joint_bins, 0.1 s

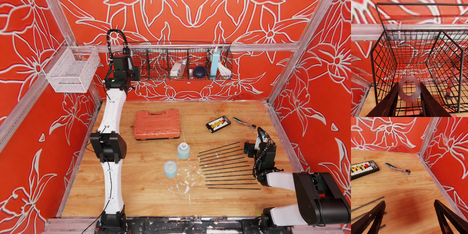R joints 1 82 19 41 19 -4, 363 -351 91, 88 -31 -37, -25 -95 20, 93. L joints -2 134 148 -35 1 1, 653 285 333, 93 -4 -36, -4 -100 0, 39. Camera -130 69 877, 65 0 -76, 0 -100 0

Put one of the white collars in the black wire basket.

128 128 128 128 128 128 255 128 128 128 128 128 128 92
